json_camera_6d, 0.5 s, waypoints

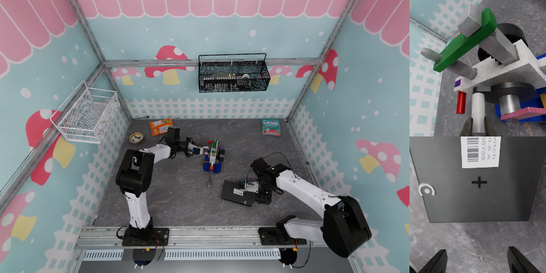R 270 295 826, 0 63 77, 26 -75 61, 62. L -14 58 927, 91 6 42, -12 99 11, 12. Camera 876, 0 -63 -78
{"right": {"position": [0.270, 0.295, 0.826], "rotation": [-0.966, -0.201, 0.163, 0.259, -0.748, 0.611], "gripper": 0.062}, "left": {"position": [-0.014, 0.058, 0.927], "rotation": [0.407, 0.155, -0.900, -0.122, 0.986, 0.115], "gripper": 0.012}}

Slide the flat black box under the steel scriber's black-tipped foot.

{"right": {"position": [0.270, 0.295, 0.826], "rotation": [-0.966, -0.201, 0.164, 0.259, -0.748, 0.612], "gripper": 0.062}, "left": {"position": [-0.018, 0.075, 0.899], "rotation": [0.389, 0.147, -0.909, -0.124, 0.987, 0.107], "gripper": 0.000}}
